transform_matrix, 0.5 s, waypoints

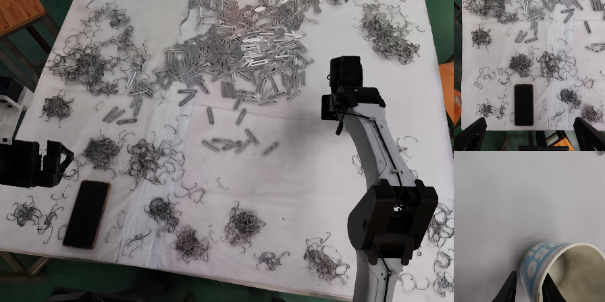R 590 -276 51, 44 -35 -82, -5 -93 37, 29. L 276 331 299, 45 1 -89, 0 -100 -1, 95. Camera 151 2 761, 35 4 -93, 14 -99 1
right matrix: 0.896 -0.046 0.442 0.590 0.127 -0.926 -0.354 -0.276 0.426 0.374 -0.824 0.051; gripper: 0.029
left matrix: 0.892 0.004 0.453 0.276 -0.002 -1.000 0.013 0.331 0.453 -0.012 -0.892 0.299; gripper: 0.095

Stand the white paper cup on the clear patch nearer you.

right matrix: 0.889 -0.052 0.455 0.592 0.127 -0.927 -0.353 -0.275 0.440 0.372 -0.818 0.055; gripper: 0.018
